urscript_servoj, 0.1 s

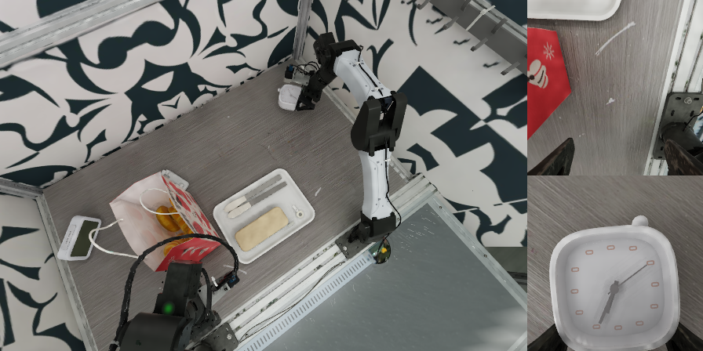R joints -19 142 132 -69 -22 -56, 517 -418 62, 28 29 -92, 64 -77 -4, 86. L joints -40 67 59 -81 0 50, 134 196 138, 1 0 -100, -100 -1 -1, 81. Camera 149 -1 750, 26 -18 -95, -56 -83 0
servoj([-0.3299, 2.4863, 2.3094, -1.2016, -0.3859, -0.9839]) # right
rq_move(16) # right
servoj([-0.6915, 1.1777, 1.0331, -1.4130, -0.0083, 0.8707]) # left
rq_move(30) # left

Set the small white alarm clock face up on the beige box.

servoj([-0.3285, 2.4547, 2.2938, -1.1891, -0.3758, -0.9785]) # right
rq_move(35) # right
servoj([-0.6379, 1.1279, 0.9879, -1.4334, -0.0030, 0.9402]) # left
rq_move(27) # left
